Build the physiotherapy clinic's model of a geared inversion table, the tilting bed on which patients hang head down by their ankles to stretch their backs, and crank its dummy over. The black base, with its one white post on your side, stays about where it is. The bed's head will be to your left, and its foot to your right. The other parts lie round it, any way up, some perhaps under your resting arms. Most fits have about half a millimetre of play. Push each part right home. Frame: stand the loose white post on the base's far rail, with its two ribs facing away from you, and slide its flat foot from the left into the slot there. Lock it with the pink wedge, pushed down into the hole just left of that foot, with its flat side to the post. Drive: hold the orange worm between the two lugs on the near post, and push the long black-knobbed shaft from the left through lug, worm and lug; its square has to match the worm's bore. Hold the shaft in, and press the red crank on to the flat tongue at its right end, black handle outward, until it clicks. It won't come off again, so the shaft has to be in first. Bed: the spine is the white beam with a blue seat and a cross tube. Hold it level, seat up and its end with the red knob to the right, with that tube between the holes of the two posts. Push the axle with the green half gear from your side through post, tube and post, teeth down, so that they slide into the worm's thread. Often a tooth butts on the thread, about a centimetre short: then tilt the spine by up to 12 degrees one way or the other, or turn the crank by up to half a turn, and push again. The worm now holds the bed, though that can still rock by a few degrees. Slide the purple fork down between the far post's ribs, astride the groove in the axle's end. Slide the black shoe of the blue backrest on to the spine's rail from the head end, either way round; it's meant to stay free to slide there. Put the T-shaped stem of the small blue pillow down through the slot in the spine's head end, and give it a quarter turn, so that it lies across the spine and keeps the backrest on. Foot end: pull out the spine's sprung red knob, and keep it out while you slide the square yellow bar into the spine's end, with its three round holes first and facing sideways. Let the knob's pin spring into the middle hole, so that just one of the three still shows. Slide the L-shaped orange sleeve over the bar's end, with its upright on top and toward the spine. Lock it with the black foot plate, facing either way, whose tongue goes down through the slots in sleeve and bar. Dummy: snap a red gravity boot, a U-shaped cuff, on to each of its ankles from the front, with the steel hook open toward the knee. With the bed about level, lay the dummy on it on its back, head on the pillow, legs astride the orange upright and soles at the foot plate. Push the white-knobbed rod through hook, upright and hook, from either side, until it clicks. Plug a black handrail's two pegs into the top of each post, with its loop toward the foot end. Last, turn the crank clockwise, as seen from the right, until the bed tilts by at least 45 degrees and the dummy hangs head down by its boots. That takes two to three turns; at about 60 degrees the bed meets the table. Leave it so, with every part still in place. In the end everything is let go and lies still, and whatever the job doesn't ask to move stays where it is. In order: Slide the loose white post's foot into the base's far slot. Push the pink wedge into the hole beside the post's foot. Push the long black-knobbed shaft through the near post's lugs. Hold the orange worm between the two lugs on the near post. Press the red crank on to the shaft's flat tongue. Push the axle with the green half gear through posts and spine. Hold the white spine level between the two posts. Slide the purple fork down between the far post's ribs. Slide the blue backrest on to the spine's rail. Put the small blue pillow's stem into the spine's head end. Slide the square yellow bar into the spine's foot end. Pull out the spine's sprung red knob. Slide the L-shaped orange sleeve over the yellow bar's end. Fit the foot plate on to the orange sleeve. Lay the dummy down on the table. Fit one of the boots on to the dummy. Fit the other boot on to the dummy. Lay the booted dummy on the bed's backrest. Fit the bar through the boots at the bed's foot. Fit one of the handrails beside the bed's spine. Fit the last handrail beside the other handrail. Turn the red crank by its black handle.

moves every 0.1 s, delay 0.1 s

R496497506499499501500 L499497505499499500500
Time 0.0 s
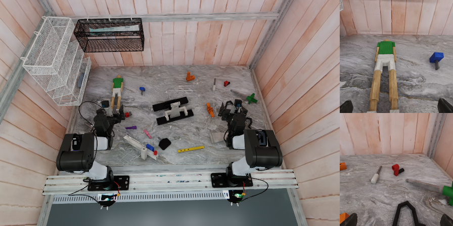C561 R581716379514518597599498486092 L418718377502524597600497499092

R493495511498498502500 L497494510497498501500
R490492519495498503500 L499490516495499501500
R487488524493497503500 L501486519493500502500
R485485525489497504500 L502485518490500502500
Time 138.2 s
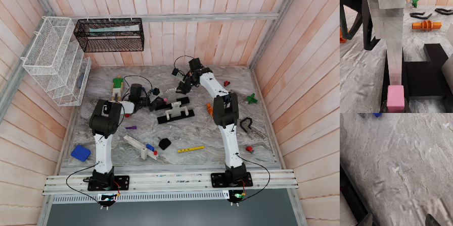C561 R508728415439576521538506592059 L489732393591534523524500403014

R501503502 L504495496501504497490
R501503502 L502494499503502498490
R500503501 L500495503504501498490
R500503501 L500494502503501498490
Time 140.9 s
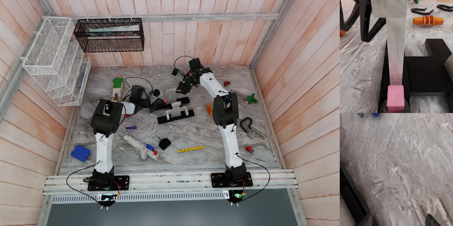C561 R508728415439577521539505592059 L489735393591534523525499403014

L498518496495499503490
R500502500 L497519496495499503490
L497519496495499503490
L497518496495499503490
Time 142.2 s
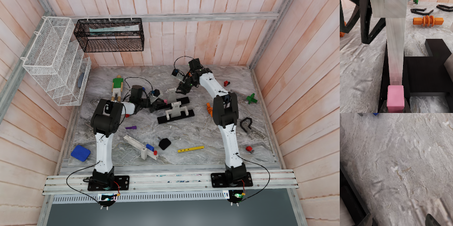C561 R508729415439577521539505592059 L489735393591534523525500403014

L500501499499500500511
L502493501503501499500
L503491502504501498500
L503491502504501498500
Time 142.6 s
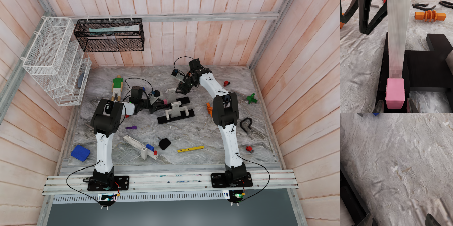C561 R508729415439577521539505592059 L488737392590537523526496404025

L494488500504501498500
L486484498504502498500
L479481496504502498500
L474478494504502498500
L480479496504502498500
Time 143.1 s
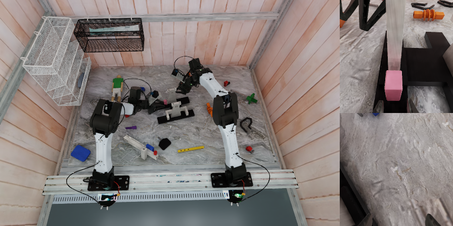C561 R508729415439577521539505592059 L485737391590537523526496404025

L490479499505502498500
L499479500506503498500
L501479500506503498500
L501479500506503497500
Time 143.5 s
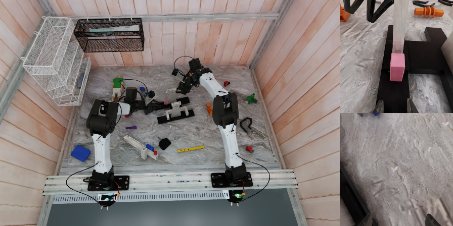C561 R508729415439577521539505592059 L481737390590538523527495404025

L501479501506503497500
L501479501506503497500
L501479501506503497500
L501479501506503497500
L501479501506503497500
L501479501506503497500
L502479501506502497500
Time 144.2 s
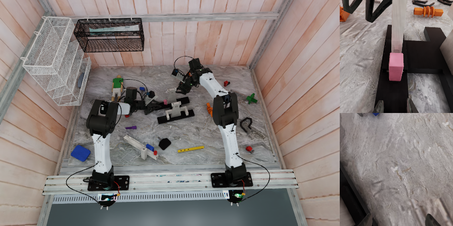C561 R508729415439577521539505592059 L481737390590538523527494404025

L501480503507502497500
L501484503506501498500
L501489503505501498500
L501491503504501498500
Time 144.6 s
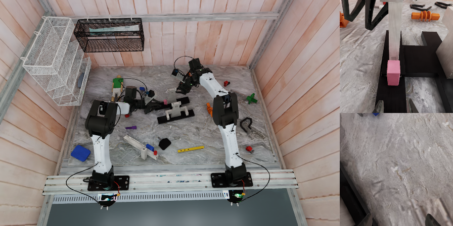C561 R508729415439577521539505592059 L481734390590537522525496403025

L501491503504501499500
L501491503504501499500
L500491503504501499500
L500491504505501498500
L501490504505500498500
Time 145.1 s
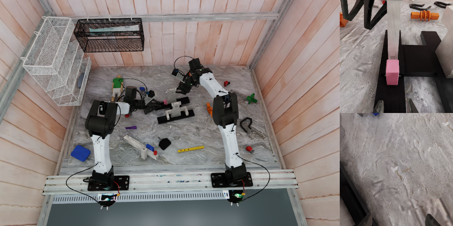C561 R508729415439577521539505592059 L481735389590537522525496403025

L501490504505500498500
L501490504505500498500
L501490504505500498500
L501490505505500498500
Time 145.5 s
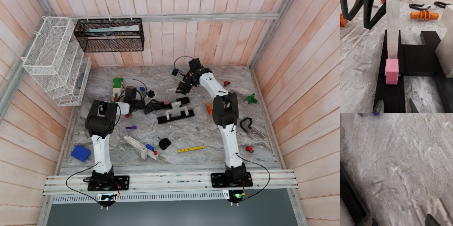C561 R508729415439577521539505592059 L481735389590537522525496403025

L499487506501497500500
L497484507496493501500
L492480506491488503500
L488478505487483505500
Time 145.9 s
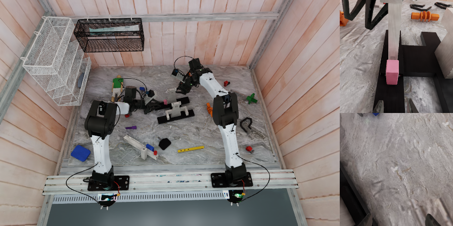C561 R508729415439577521539505592059 L481733389590538523527493404025

L486480499482479507500
L486484494477476509500
L482489489474473510505
L478493487473471511505
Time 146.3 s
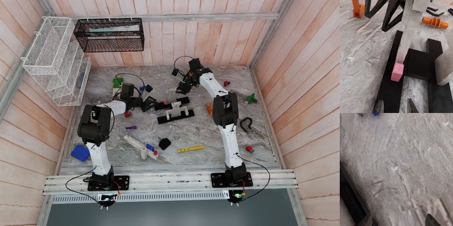C561 R508729415439577521539505592059 L476725388582548532545481413026

L475498482472470512505
L472501479473468513500
L469504475474467514500
L466506472475466515500
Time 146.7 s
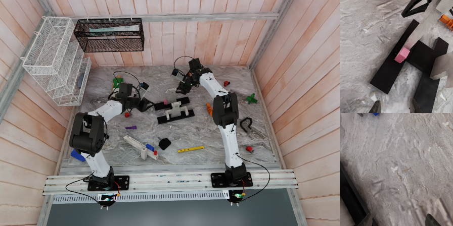C561 R508729415439577521539505592059 L470722384569563537566469431031

L464507470477465516505
L461509469479464517505
L458511467481463518505
L455511466484462520500
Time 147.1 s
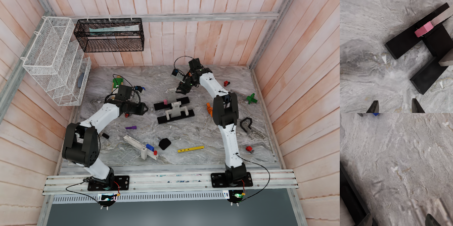C561 R508729415439577521539505592059 L460722372544581538589468467036

L452511465486462521500
L450510465489462523500
L448510466492462524505
L446510466494462526505
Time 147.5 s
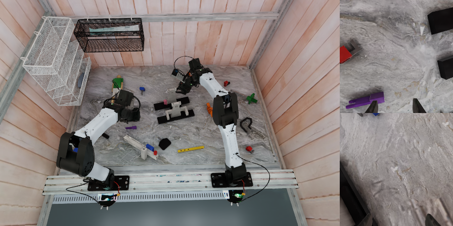C561 R508729415439577521539505592059 L448724361515593534599483502038

L445508467498463528500
L444506469501464530500
L444507471504466532500
L443508474506467534500
